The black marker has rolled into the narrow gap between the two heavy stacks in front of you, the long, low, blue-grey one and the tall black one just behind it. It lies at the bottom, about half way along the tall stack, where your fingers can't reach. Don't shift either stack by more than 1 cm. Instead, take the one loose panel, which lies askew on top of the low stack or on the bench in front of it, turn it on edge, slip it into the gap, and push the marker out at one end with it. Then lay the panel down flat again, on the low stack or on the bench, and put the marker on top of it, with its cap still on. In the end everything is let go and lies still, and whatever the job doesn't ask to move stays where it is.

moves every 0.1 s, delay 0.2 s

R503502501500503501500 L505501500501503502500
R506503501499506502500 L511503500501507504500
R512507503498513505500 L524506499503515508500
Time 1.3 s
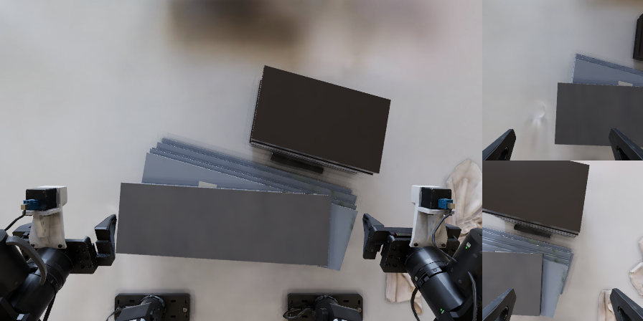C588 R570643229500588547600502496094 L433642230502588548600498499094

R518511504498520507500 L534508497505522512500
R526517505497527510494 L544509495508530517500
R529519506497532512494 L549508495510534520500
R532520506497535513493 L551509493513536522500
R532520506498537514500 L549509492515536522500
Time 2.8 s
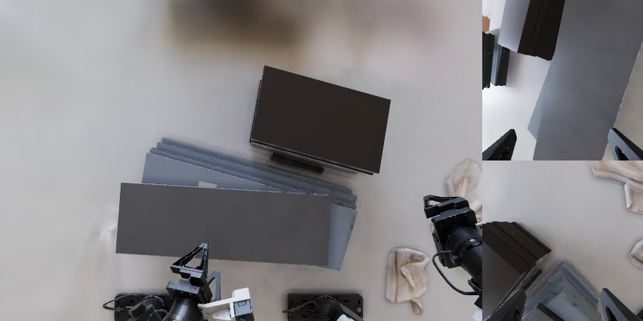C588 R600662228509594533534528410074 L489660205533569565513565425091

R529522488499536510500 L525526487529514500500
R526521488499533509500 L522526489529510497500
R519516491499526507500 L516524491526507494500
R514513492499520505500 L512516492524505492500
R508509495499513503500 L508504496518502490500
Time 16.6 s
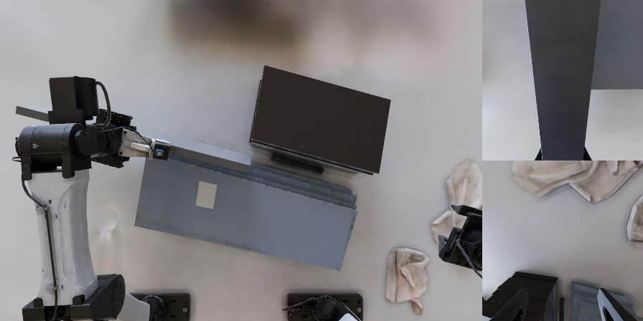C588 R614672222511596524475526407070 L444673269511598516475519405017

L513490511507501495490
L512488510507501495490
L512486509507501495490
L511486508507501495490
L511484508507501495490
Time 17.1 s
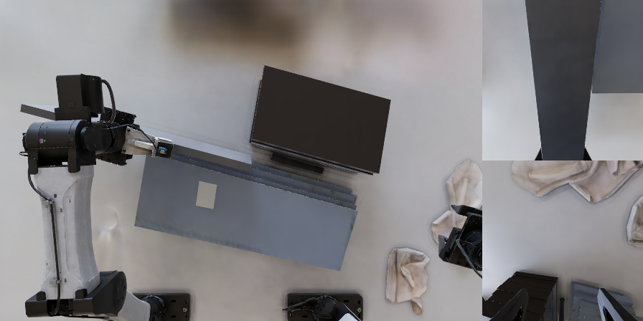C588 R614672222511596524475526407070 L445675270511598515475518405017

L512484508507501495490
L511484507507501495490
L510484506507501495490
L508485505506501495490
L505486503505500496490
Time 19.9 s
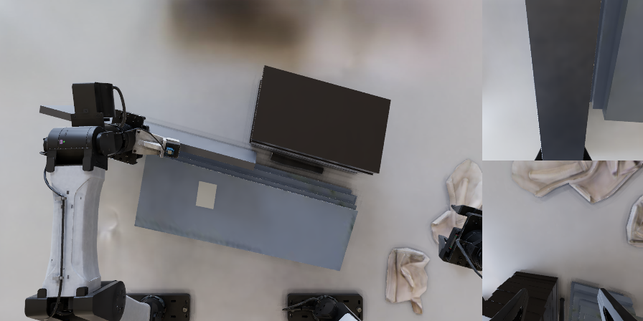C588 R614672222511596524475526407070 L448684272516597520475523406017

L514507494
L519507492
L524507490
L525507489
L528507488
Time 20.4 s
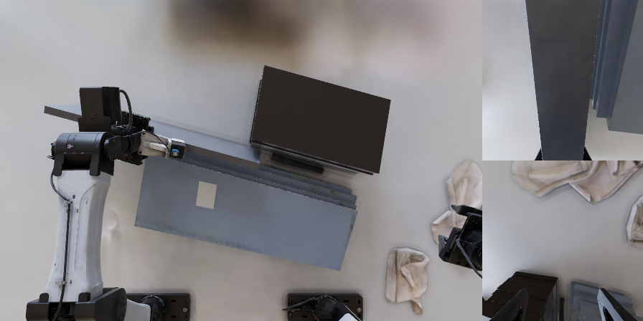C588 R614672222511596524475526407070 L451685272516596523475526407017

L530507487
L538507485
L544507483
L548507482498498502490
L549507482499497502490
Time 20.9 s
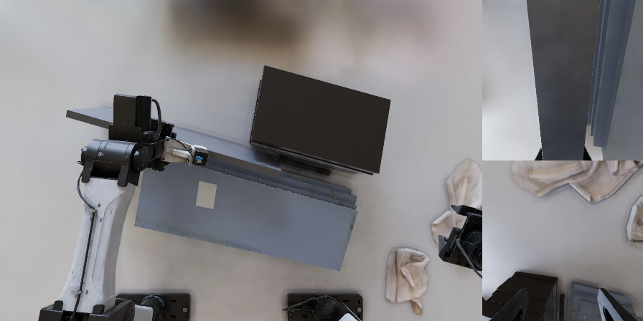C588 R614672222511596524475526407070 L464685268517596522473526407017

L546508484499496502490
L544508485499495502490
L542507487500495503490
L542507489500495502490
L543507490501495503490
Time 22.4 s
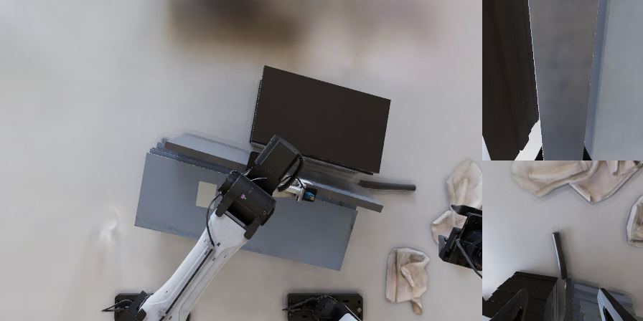C588 R614672222511596524475526407070 L518683250520596519473524407017

L500511512504497505490
L499511513504497505490
L499512513504497505490
L499512513504498505490
L499511513504498505490
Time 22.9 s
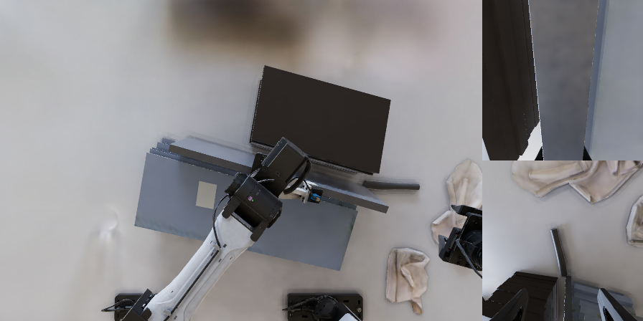C588 R614672222511596524475526407070 L520683249519596518474523406017

L499510512504498505490
L500506510504499503490
L499506508503499502490
L498505505502499503490
L497505504
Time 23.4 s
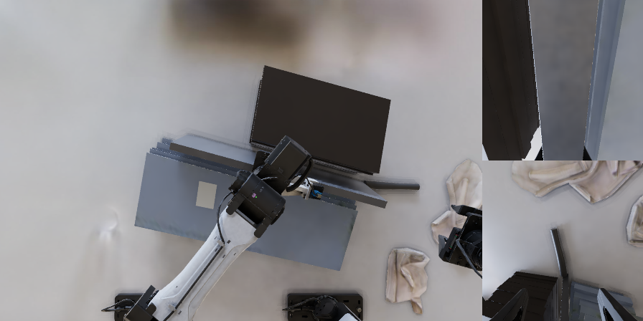C588 R614672222511596524475526407070 L520684251517596520474524406017

L497505502
L497505502
L496505501
L496505501
L496505500
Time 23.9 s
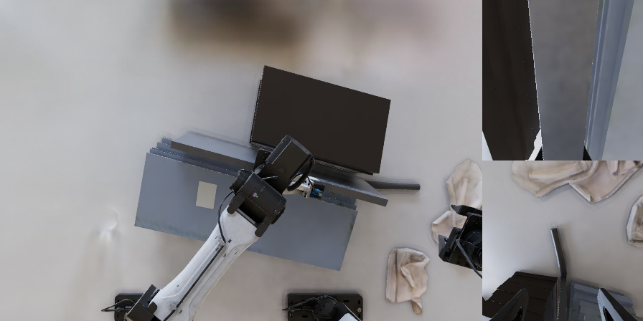C588 R614672222511596524475526407070 L521685252517596522475526407017

L496505500
L495501500
L495498500
L493489500500500501490
L490481499
L485467497502500500490
L483454495504501499490
L479441491506501496490
L475428487509501494490
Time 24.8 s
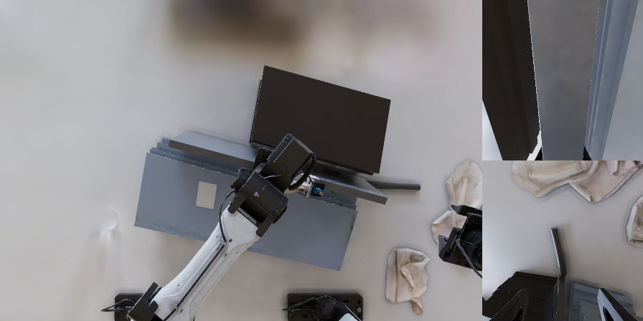C588 R614672222511596524475526407070 L520683253514596523475526407017

L469415478514501491490
L467403470518501488490
L466408459522500486490
L469421454522500485490
L475448451523499486490
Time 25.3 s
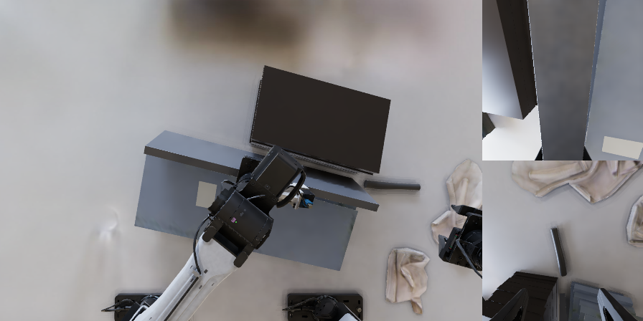C588 R614672222511596524475526407070 L509667248512594532475534409017

L484468454523499487490
L493485455526498486490
L497491458528497484490
L497496458530498485490
L495499459530498486490
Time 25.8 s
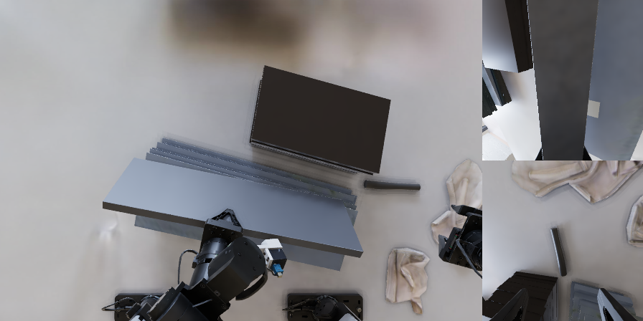C588 R614672222511596524475526407070 L497658227515583553480555419017

L496502472531496487490
L495504485532493488490
L495506495531492489490
L494507500531491490490
L493506502528492492490
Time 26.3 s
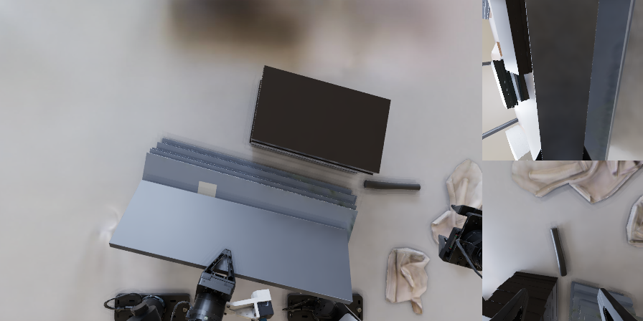C588 R614672222511596524475526407070 L496667207527563573483577439017

L492505503527492493490
L491504505523492495490
L491504505520492495490
L491504505518493496490
L491505504516494497490
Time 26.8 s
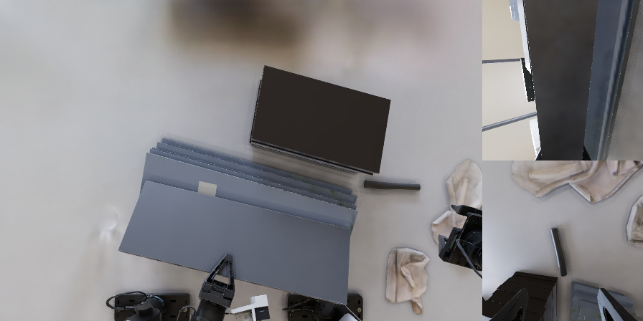C588 R614672222511596524475526407070 L496674203530540586491591461017

L491505504514494497490
L491504504512494498490
L491502504510495498490
L491501504508495499490
L491499504507495499490
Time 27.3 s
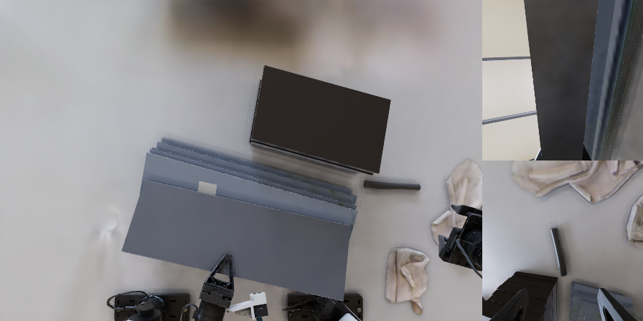C588 R614672222511596524475526407070 L496678203530528591494596473017

L492498504505495500490
L491498504505495500490
L491497504504496500490
L491497503504496500490
L491497503504496500490
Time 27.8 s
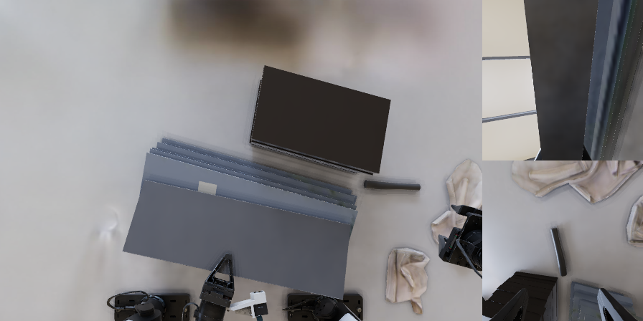C588 R614672222511596525475526407070 L496679203529525592495597476017

L492497503504496500490
L494496503503497500490
L496495502502498500490
L499496501
L500497500
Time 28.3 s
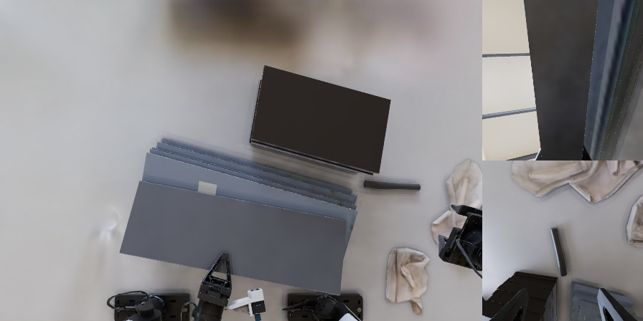C588 R614672222511596525475526407070 L494679203527522594495597478017

L501498500
L501498500
hold
R499504502500499500500 L501500500500500498517
R497507504499499500500 L501501500500500498517
R495516509496497501494 L502505500500500499529
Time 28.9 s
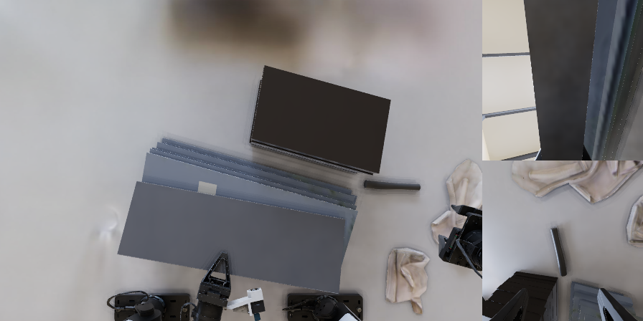C588 R614672222511596525475527407070 L494679204526521594494598479017

R492526512494496502494 L503511499498501500514
R488537517490494504494 L504517498498502501521
R487542519489494504500 L504521498497503501514
R487543520488494503500 L504523497496504501522
R488543519488494502500 L505523497496505501514
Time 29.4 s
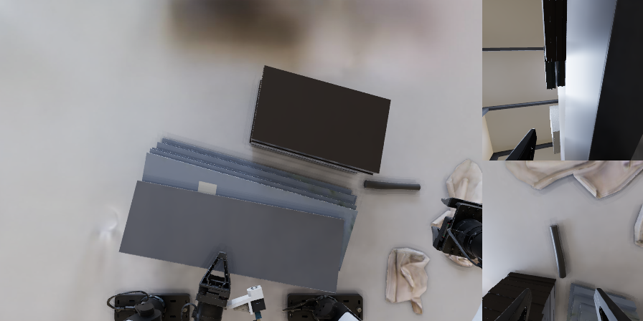C588 R612678227507598520479521405063 L493678205522518596497598483057

R488543519488494502495 L506525496495506501522
R488542518488495502495 L506527496495506502514
R490537517490495501500 L507524496495507502507
R492530517491495501500 L507524495494508504500
R495519514494497499500 L508524495494509505500
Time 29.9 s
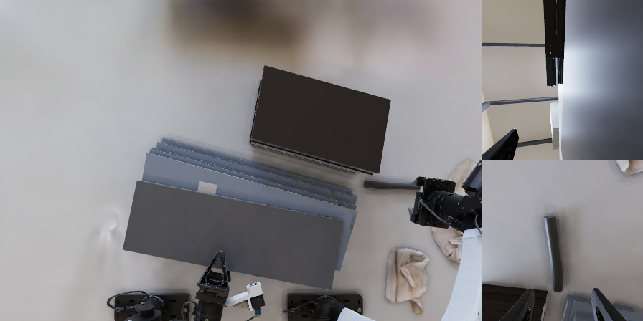C588 R607696235500600506487506401057 L492679205520515597501599485089

R497513511495498499500 L508524494493509506500
R497507504496499499500 L508524494493509506500
R498504501497499499500 L508524494493509506500
R498502498497499499500 L508524495493509506500
R498502498497499499500 L507523495494509506500
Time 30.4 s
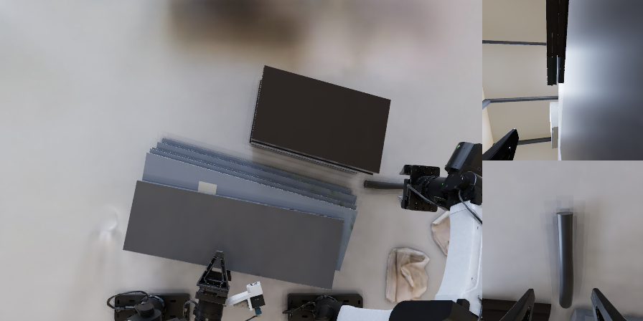C588 R605703240499600501491501400057 L492679205519514597502599485089

R498502498497499499500 L507520495494509506500
R498502498 L508514495495508504500
R498502498 L508509496496506503500
R498501498 L505506497497504502500
R499501498 L503504498498502502500
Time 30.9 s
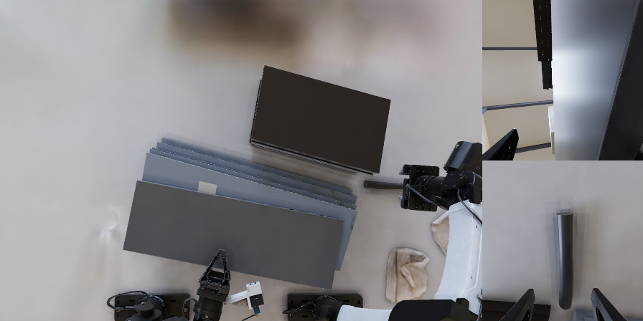C588 R605703240500600500491500400057 L493684204523519595498598481089

R499500498
L501498500
L501497500
L502496501
L502496501
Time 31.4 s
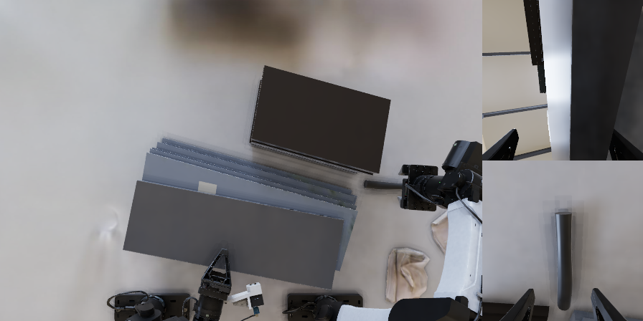C588 R605703240500600499491499400057 L493686204526522594494598479089

L502496501
L502496500
L501497500
L500498500
hold
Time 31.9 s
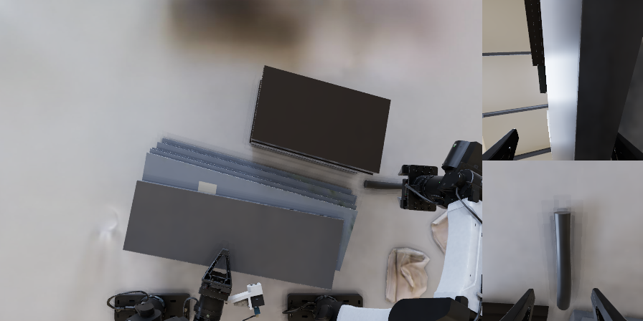C588 R605703240500600499491498400057 L494686204526522594495598479089

hold
R497504500 L502499497501502499500
R494509500 L504499494501503499500
R493518499500499500495 L510500486501508500500
R493527498500499500495 L513501480501511501500
R496528499501499500495 L517501472501514501500
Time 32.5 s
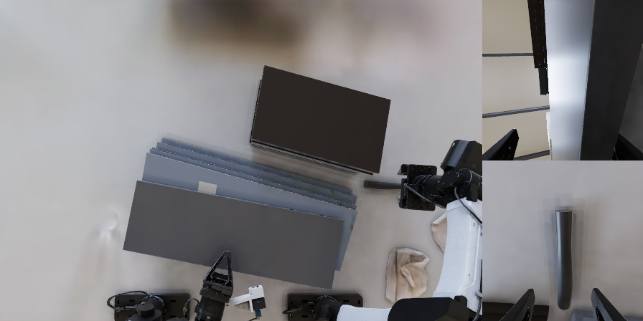C588 R604704240500600498492498400056 L496685202529521593496598479089

R499527501 L518502467501516501500
R501520503502500499492 L518502464501517501500
R501515503502500499493 L516502464500517501500
R501510502502500500480 L513501466500516501500
R500507500501500500483 L512499467499516501500
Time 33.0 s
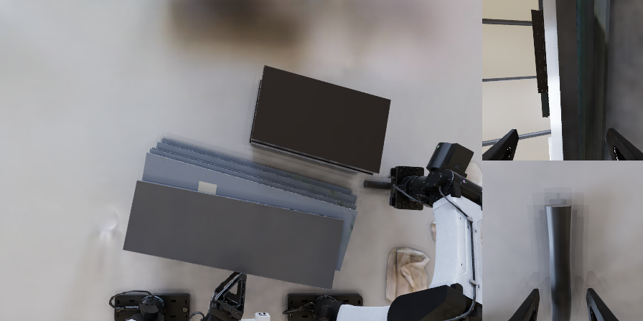C588 R602712239499600498493498400046 L504685189549521584492598481089

R499506498500500500477 L510493473497513502500
R499506498500500500485 L509487478495510502500
R499506497500500501491 L505480487491507503500
R499506497500500501493 L500479494489505506500
R498506497499500501493 L490480500488503509500
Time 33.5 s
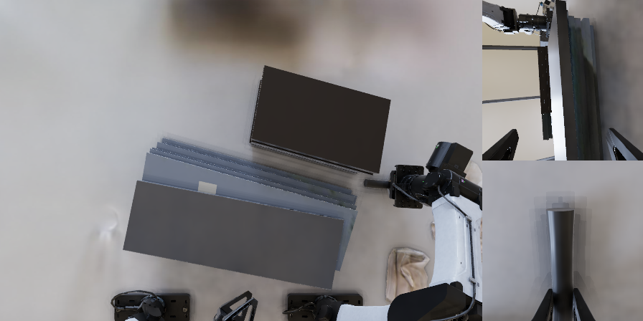C588 R603713240500600499493499400020 L510680177564522574490597480089

R498506496499500501493 L482483503488502511500
R497501496 L475490506488501513500
R496497496 L472494507489501513500
R494484495 L474501506492501513500
R493471495 L477505505493501511500
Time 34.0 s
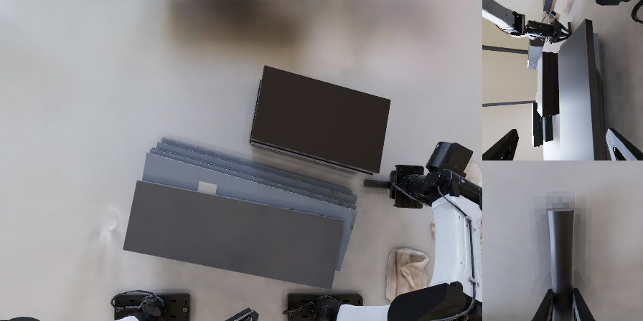C588 R603713240500600499493499400020 L508666177567533567490593465089

R487450493502500500490 L484509503496501510500
R484430494505500499490 L489510502498500508500
R478414493509500497490 L494508501498500505500
R473410490510500497490 L496506501499500503500
R460422482507498499490 L497504500
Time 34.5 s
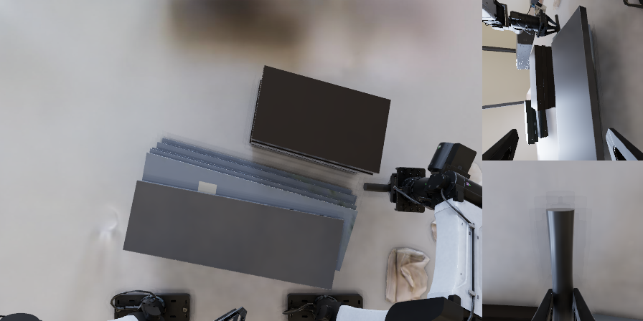C588 R599703238500600499493499400020 L502664178564541564483590459089

R452435476504497500490 L498503500
R439453469500494502490 L498503500
R433464466498493502490 L499502500
R428477462496493502490
R427487458495494502490
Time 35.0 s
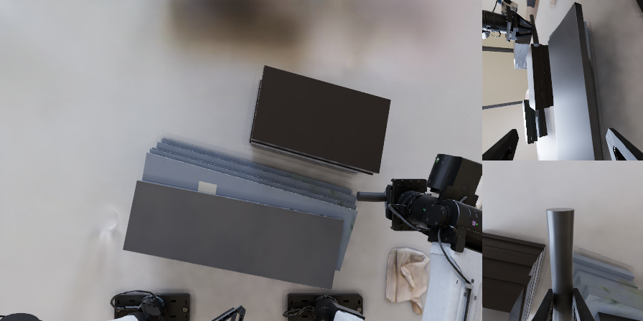C588 R582678234503600507501507400020 L502665178563543564481589458089

R428496458495495501490
R430500459496496500490
R437503463497498500490
R443506467497500500490
R458509474499503500490
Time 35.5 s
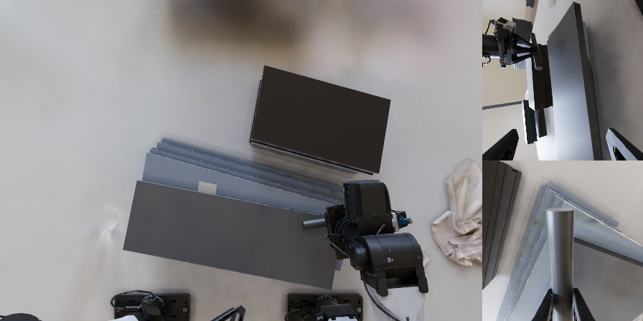C588 R550676220500600501518501402020 L502666178563544564481589458089

R467511479500504500490
R481511488502505501490
R489509495503505502490
R495506500504504502490
R497504501504503502490
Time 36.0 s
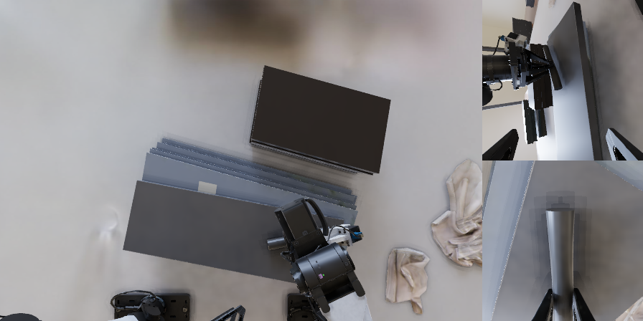C588 R534682210502600495522495402020 L502666178563544564481589458089

R497504501503502502490
R498505500
R498505500
R498505500
R498505500
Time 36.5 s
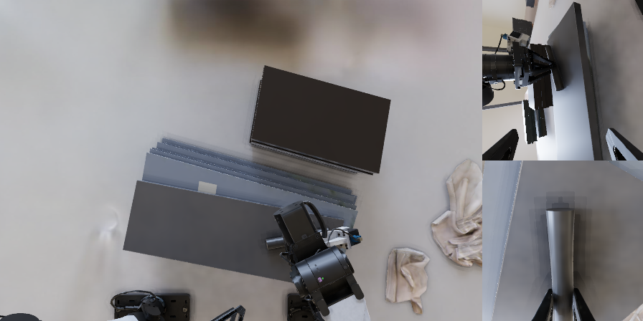C588 R534683210501600497519497402020 L502666178563544564481589458089

R498505500
R498505500
R498505500
R498505500
R498505500
R498505500501500501521
R498505500501500501521
R498504500501500501515
R499498500
R499497500
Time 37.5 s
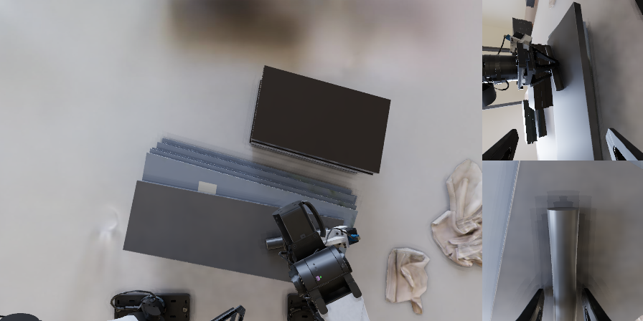C588 R533685211501600498519498402039 L502666178563544564481589458089

R500497498
R500493498
R500489498
R501478498501500500511
R502467498501500500511
R509453497504500499511
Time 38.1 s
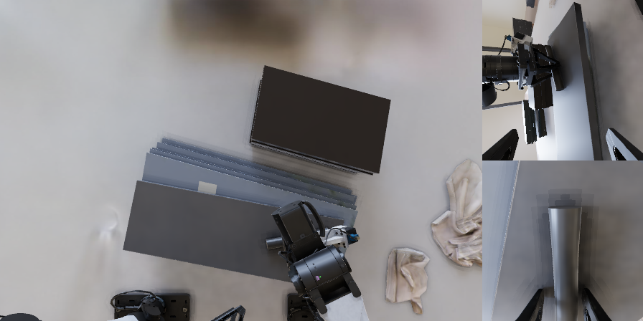C588 R533684211500600499519499402042 L502666178563543564481589458089

R517445492506500497506
R526444488508500496500
R533445486510500494500
R532458486508500493500
R528469489506500493500
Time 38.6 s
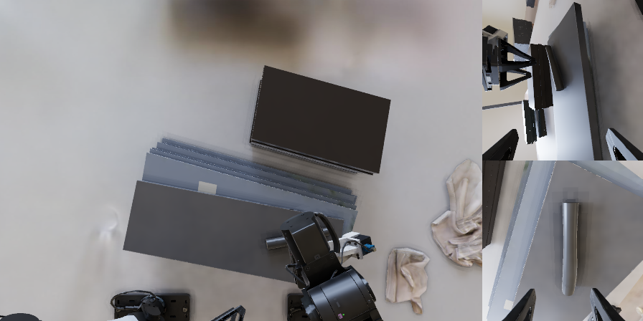C588 R534667211498600508518509402055 L502666178563543564481589458089

R520483492503499494500
R514491496501499495500
R511494498501499496500
R509494499501499497500
R508494499501500497500
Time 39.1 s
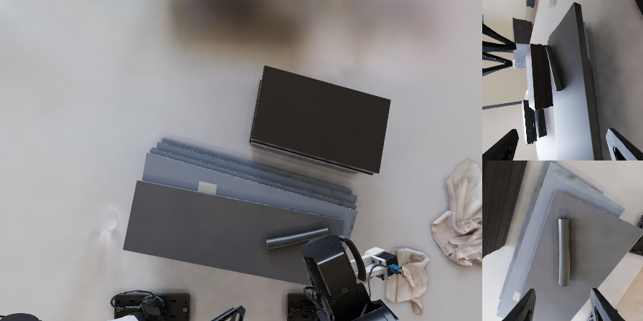C588 R540658208502599515518514403055 L502666178563543564481589458089

R508494500501500497500
R507495499
R506498497
R504500495
R503501495
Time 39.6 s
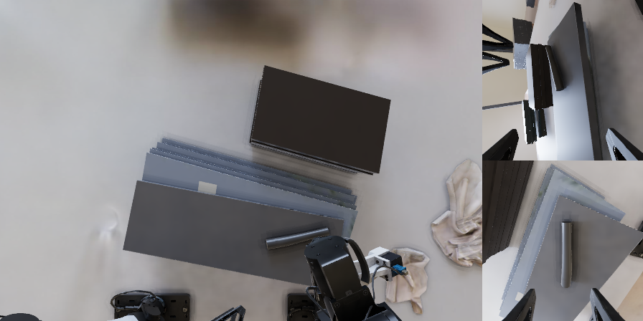C588 R541657209503599517519516403055 L502666178563543564481589458089

R502501495
R502501495
R502501495
R502501495
R502501494
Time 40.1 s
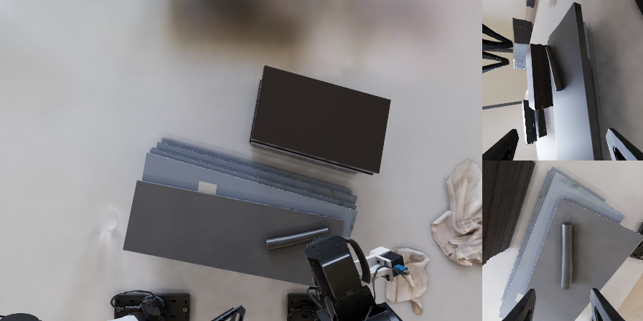C588 R542657210504598517519516403055 L502666178563543564481589458089

R502501494
R502501494
R502501495
R502501495
R501501495
